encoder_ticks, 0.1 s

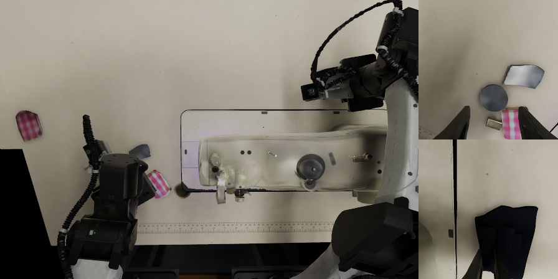R joints -17 138 116 -70 1 -117, 439 -298 27, -3 0 -100, 98 17 -3, 13. L joints -6 81 41 -40 -8 -35, 249 163 42, 20 12 -97, 49 -87 -1, 55. Camera 371 4 741, -6 -2 -100, 0 -100 2
1855,3623,3372,1253,2055,722,13,1979,2965,2512,1598,1956,1653,55

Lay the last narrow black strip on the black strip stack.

1855,3623,3367,1256,2056,721,11,1979,2965,2512,1598,1956,1653,54
